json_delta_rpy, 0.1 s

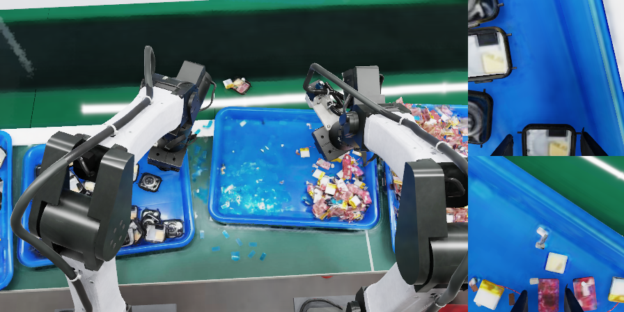R 360 -197 23, 31 17 -94, 46 -89 -1, 27. L 345 134 24, 5 27 -96, 97 -24 -1, 52. Camera 1 -5 828, 39 0 -92, -4 -100 -2

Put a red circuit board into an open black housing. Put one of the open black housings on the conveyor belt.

{"right": {"position": {"x": 0.4, "y": -0.6, "z": -2.6}, "rotation": {"roll": -0.3, "pitch": 0.3, "yaw": -0.1}, "grip": 0.10}, "left": {"position": {"x": 1.3, "y": -0.3, "z": -2.2}, "grip": 0.35}}
